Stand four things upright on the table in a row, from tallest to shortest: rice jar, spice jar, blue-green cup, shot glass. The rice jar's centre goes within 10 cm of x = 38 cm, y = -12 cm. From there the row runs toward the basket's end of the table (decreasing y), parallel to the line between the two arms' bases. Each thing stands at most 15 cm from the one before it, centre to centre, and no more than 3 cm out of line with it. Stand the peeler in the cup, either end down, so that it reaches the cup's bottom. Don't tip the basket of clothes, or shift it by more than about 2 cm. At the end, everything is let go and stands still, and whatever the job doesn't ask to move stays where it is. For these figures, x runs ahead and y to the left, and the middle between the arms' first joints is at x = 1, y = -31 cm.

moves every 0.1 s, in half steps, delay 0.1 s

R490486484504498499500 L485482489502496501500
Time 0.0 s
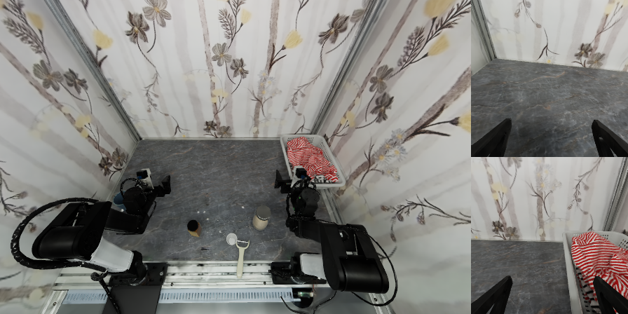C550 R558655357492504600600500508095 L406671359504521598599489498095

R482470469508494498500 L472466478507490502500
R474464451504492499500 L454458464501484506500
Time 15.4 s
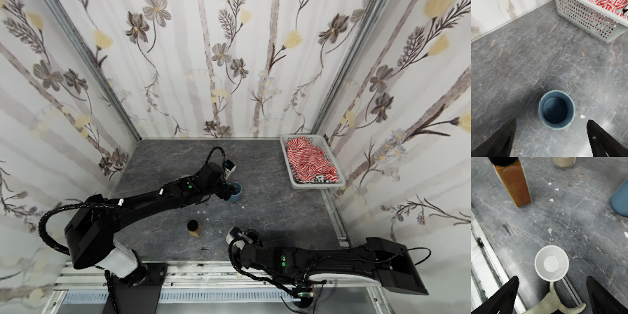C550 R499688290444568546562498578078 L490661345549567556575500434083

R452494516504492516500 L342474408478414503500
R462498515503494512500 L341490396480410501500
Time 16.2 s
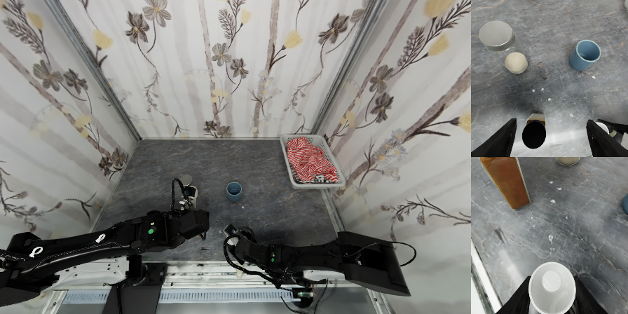C550 R495692293442568546561498579045 L462658306514575565599493487083

R491476504503500505460 L434546403506496517500
R499466502504502501460 L441532434508500517500
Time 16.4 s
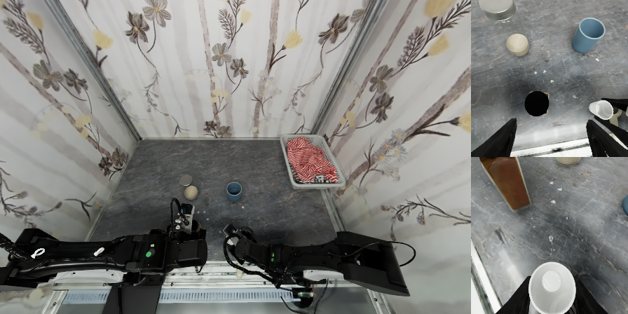C550 R494692293442568546561499579045 L460663293513576563599496484083

R493436504505502505490 L451514477509494512500
R483408508504502509490 L459504500509492510500
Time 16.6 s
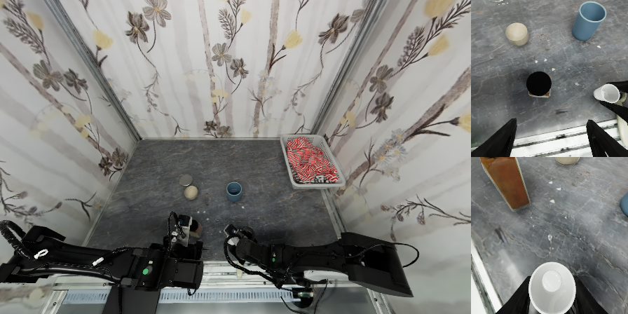C550 R495691293443568546561498579045 L458665287513576563598497482083

R485416508503502505490 L465500510509492510500
R499442504501502498490 L468500512509496512500
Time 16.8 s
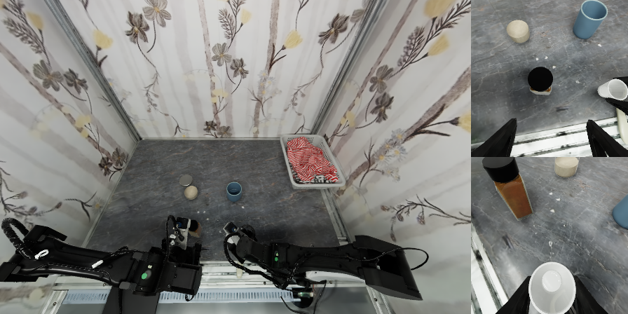C550 R494684293440565547561499579045 L458665286513576563599496484083

R509478502500502492490 L470500511509496512500
R509492502500502492490 L470500513509498512500
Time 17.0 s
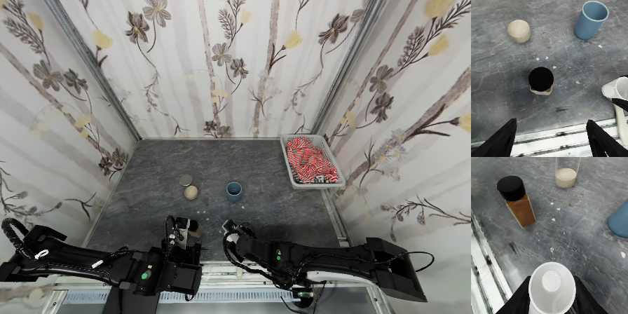C550 R494680293441565547562499579045 L457665287513576564599496485083

R499486504 L474500510509498512500
R491478504 L481500507506500509500
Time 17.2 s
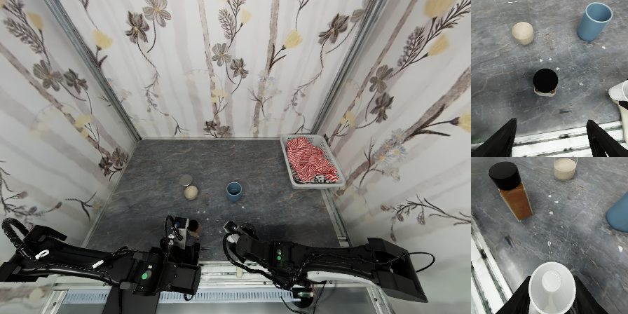C550 R496682293444568546562497579045 L455666287510575565599499486083

R485472506504502507490 L491498504
R483470506504502509490 L496500501
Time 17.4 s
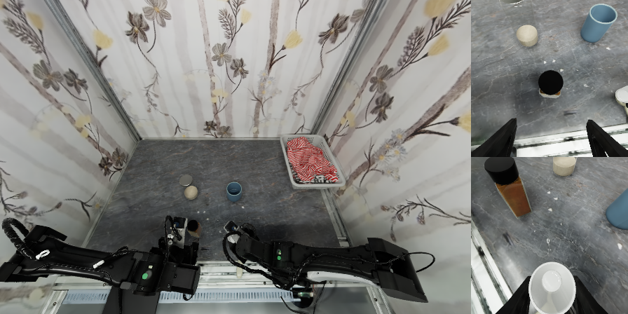C550 R496682293445569546562496579045 L454666288508574567599501486083

R483474506504500509490
R489482505501500506490
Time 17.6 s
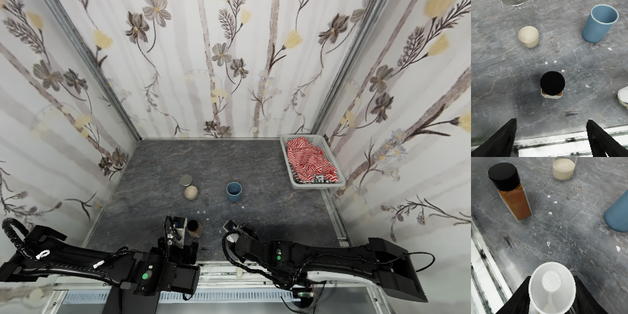C550 R495680293444568547562497578045 L453665288508574567599502486083

R492490502
R494492501
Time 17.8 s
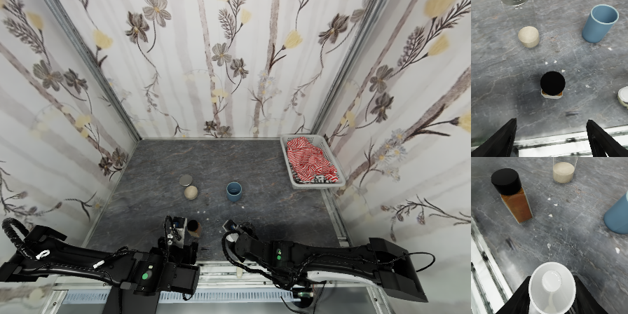C550 R495680294443567547562497578045 L453666288508574567599502486083

R496496501
hold
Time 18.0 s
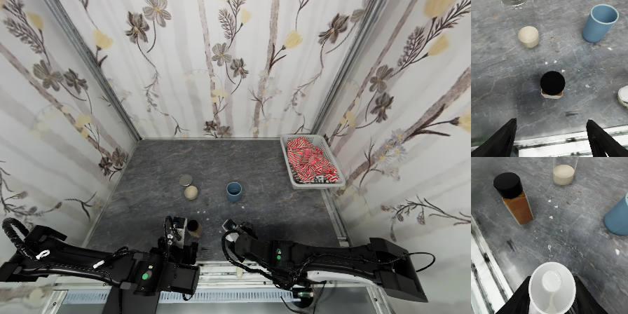C550 R494679294443567547562497578045 L453666288508574567599502486083

hold
R513502521500508500490 L518510514498502492500
R526504541502514500490 L535522527499502486500
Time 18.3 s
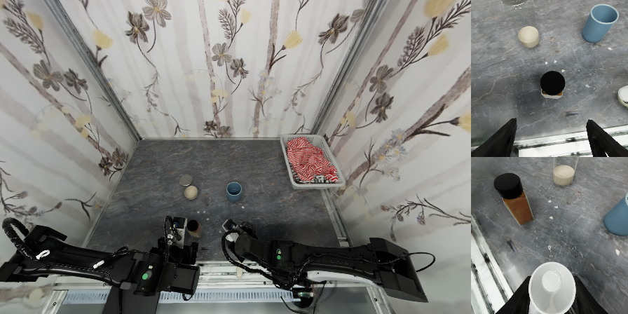C550 R494679294443567548562498578045 L453666288508574567599503486083

R546506581502526501490 L541536542498504484500
R559512609501532504490 L548540546498506482500
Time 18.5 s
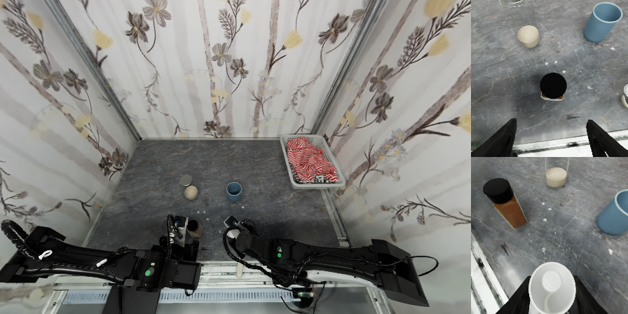C550 R496678298445566552567498574045 L454668291507574567599502487083

R570514631501532504490 L543550551499508486500
R572512637500528502490 L542558554497508488500
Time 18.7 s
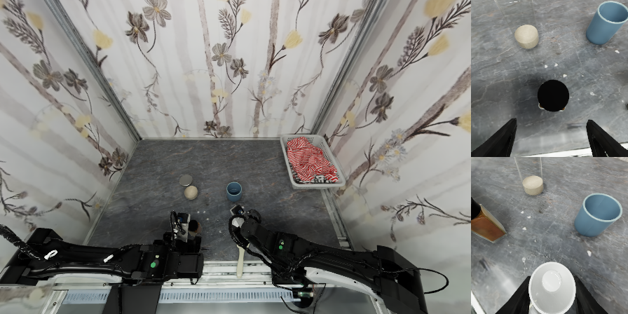C550 R502677310452564560577498564045 L454673295507573567599501488083

R572512639502522501490 L534556547496508491500
R568506640502516501490 L532550538494508493500
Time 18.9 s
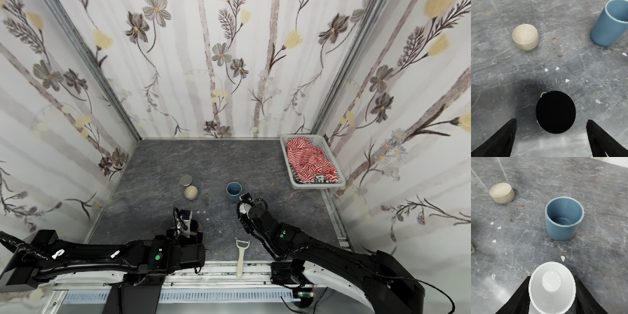C550 R511679322461564566585498553045 L454678300506573568599502489083

R560498638507512504490 L530532524494510493500
R553494635509510504490 L526522514494508493500
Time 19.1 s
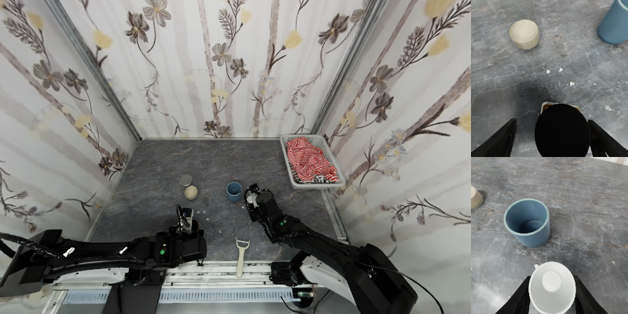C550 R519681334469566569590498543045 L454682303506574567599503488083

R534522589507504502490 L525514508494506493460
R519548547504498501490 L522510505494506493460
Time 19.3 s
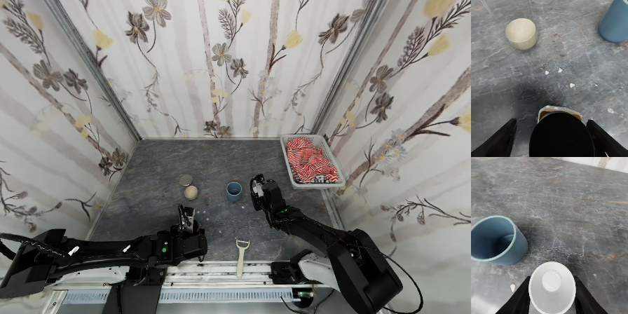C550 R525681345474565572593497537045 L454683304506574567599503487074

R502558508500492502490 L521506503496504493460
R497562488496492501490 L518504500496504493460
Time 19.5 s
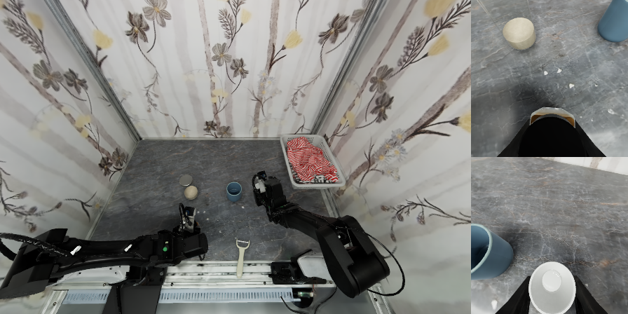C550 R527684349475564573593496535045 L455684304507574566599503486044

R500552484494494501490 L512486499499502494460
R500546484494494499490 L507470496499500496460
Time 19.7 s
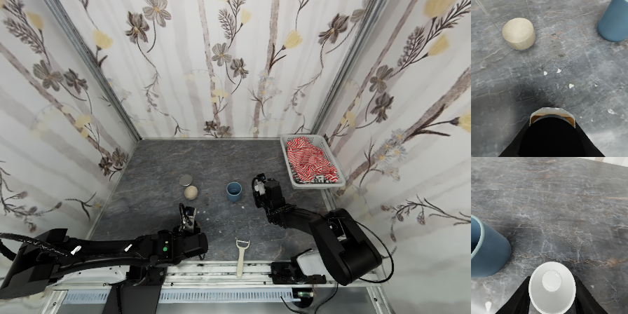C550 R527688348474565572593496536045 L455684304507574566599503486043

R497530488494496501540 L512444497501500494460
R494518493495496503540 L519420502502500489490
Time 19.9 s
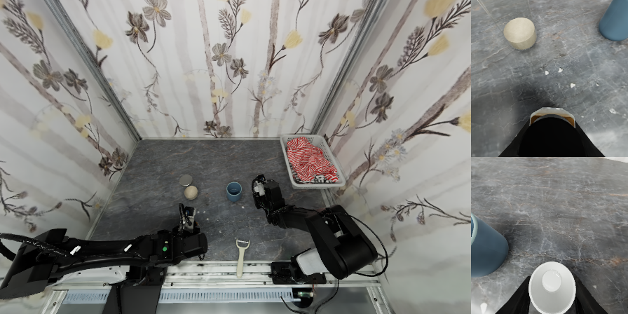C550 R527690348475565571593496537047 L454684304505575566599506486043

R494512493495498503536 L524414505503500487490
R496516491495496503500 L517424504502500489490
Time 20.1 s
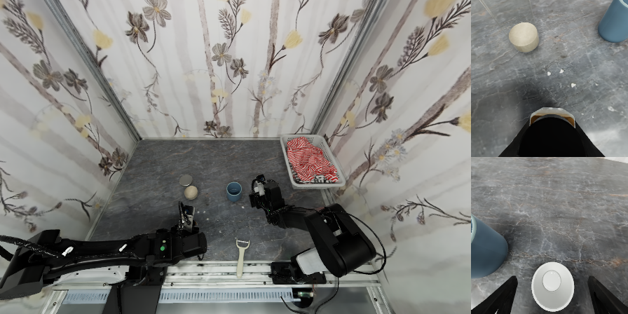C550 R527690349474565572593496537083 L454679304505575566599505486043

R496516491494496501500 L508452500
R496516491492496502500 L506468501
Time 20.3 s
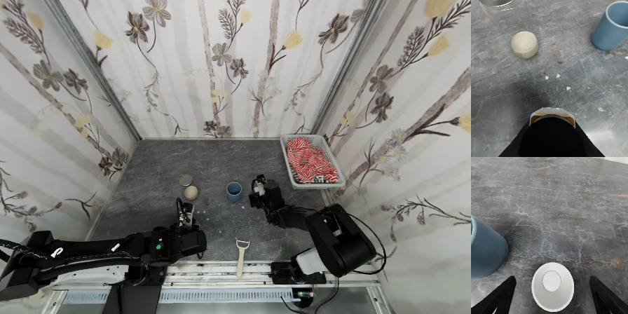C550 R527690349474564572593496537086 L454675304506575566599505486043

R497518488492496502500 L513476501500500492490
R495518489492496502500 L519474504502500489490
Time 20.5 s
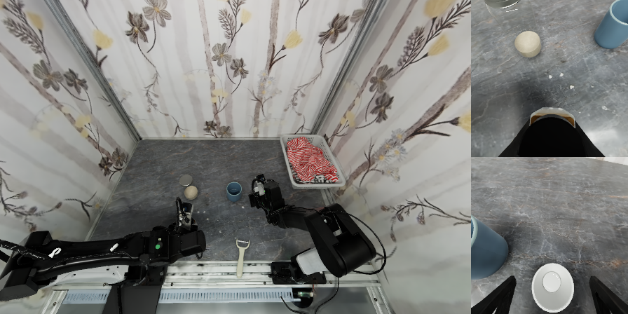C550 R527690349474564572593496537086 L453674304504575566599507486043

R497518488492498502500 L524474505501500487490
R500516490494498501500 L526472504501500485490
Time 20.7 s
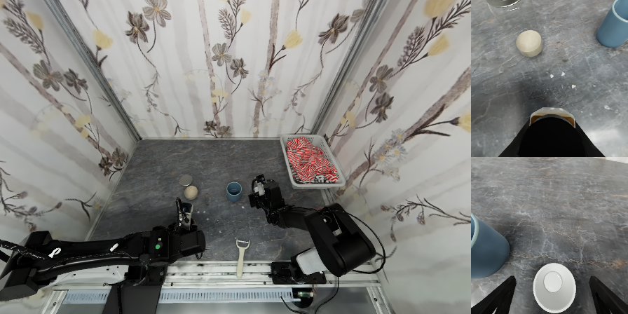C550 R527691349473565571593497537086 L452674303503575566599508486043

R502510491 L524476505501500485490
R502508493 L515484503502500489490
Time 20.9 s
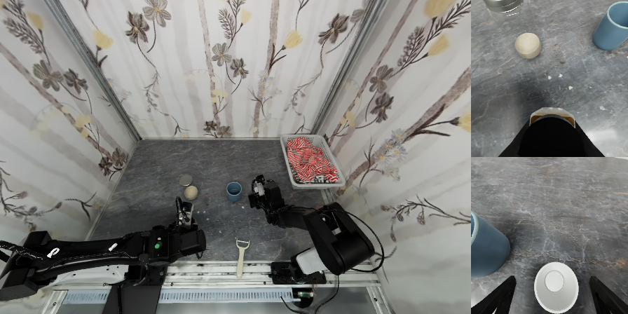C550 R526691348472565571592498538086 L454672304505575566599506486043

R502508493 L509494502
R502508493 L508498500
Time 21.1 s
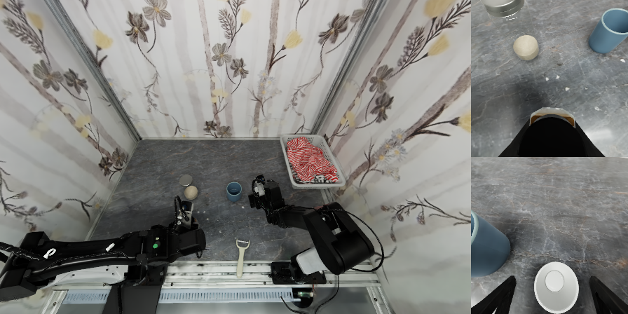C550 R526691348472565570592498538086 L455671304507575566599504486043

R503506495 L507500502
R501504498 L506500501
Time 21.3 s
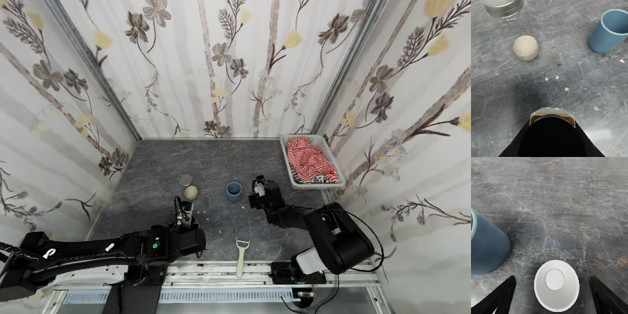C550 R527692348472566570592498538086 L455671304507574566599503486043

L504500501
hold
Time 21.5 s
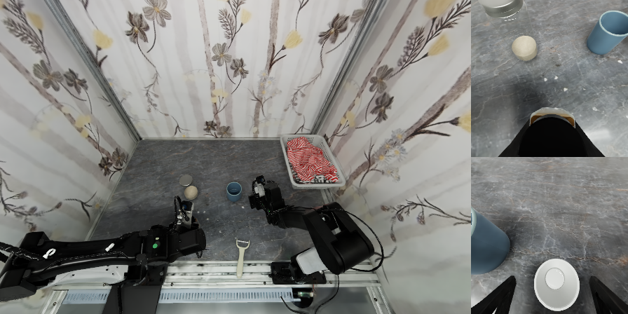C550 R527692348472566570592498538086 L455671304508574566599502486043

hold
hold
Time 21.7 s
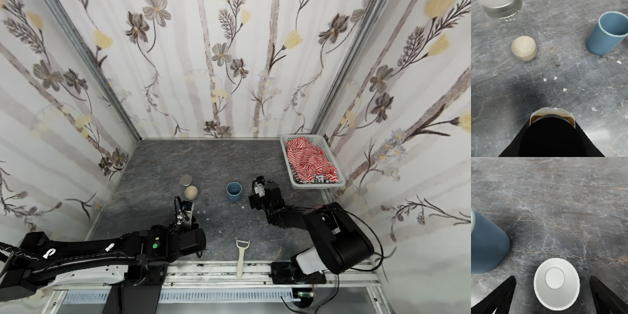C550 R527692347472566570592498538086 L456671304508574567599502486043

hold
R500460502509500502500 L523500525499500496490
R502420501517498502500 L545498551500500492490
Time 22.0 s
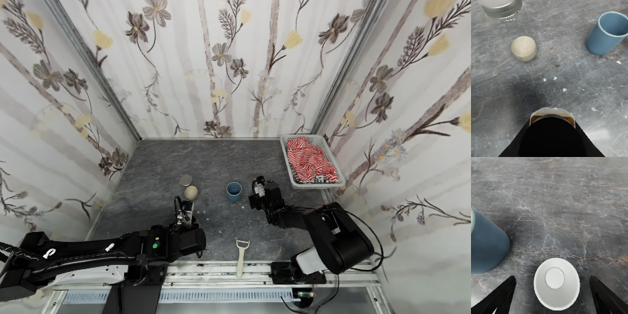C550 R527692347472566570592498538086 L456671304508574566599502486043

R508398490515498503500 L557496600502498493490
R513398476509498502500 L563494635505500495490
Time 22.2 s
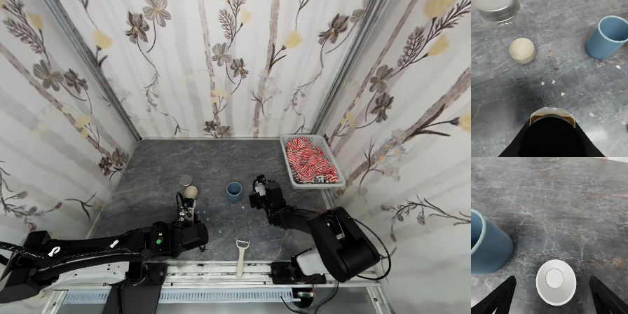C550 R527686348471563573592498538086 L458671309508575566599500488043

R496432456492502508500 L561494660506504499490
R473458441478504518500 L561494668508510500490
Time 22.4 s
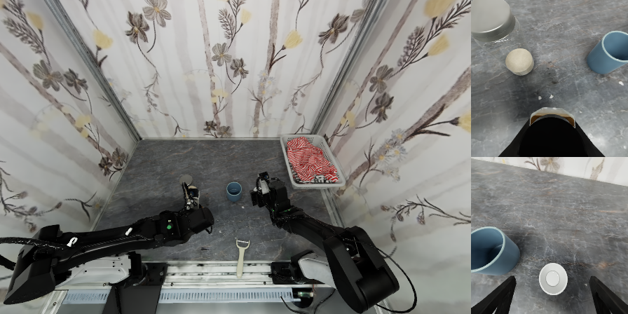C550 R528678346470558576593499537086 L461672320504575566600500493043

R446490404448512531469 L561500660508514500490
R428510371423518539469 L557506653508516498490
